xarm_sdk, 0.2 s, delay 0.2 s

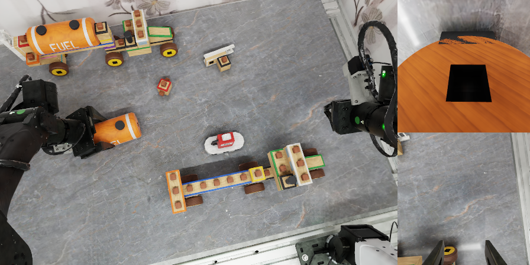R 309 -353 156, 50 -4 -87, -7 -100 0, 49. L 405 201 44, 9 -49 -87, 99 11 4, 70. Camera 162 7 759, 26 -6 -96, -22 -98 0
right.set_servo_cartesian([309.5, -353.0, 155.9, 179.8, -29.9, -3.8])
right.set_gripper_position(449)
left.set_servo_cartesian([405.5, 200.8, 44.1, 177.2, 29.8, 94.8])
left.set_gripper_position(637)

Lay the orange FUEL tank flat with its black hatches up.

right.set_servo_cartesian([309.6, -352.9, 155.9, 179.8, -29.9, -3.8])
right.set_gripper_position(453)
left.set_servo_cartesian([396.9, 195.9, 43.6, 179.1, 30.5, 95.6])
left.set_gripper_position(266)
